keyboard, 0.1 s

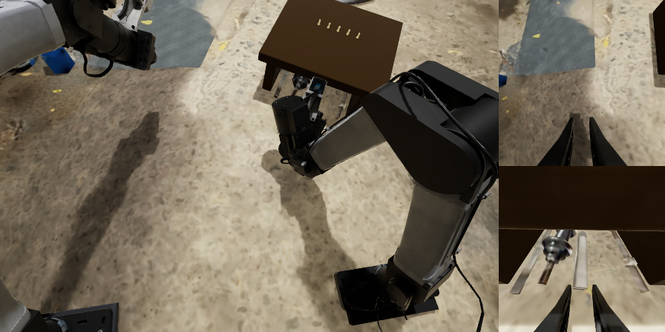R 192 538 404, 35 38 85, 92 0 -38, 31. L -190 427 437, 16 82 55, 96 0 -28, 23. Camera 745, 7 92 40, 100 -7 0

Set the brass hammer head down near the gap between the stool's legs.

R> d7 r6 s11 k4 q2 l1 z40
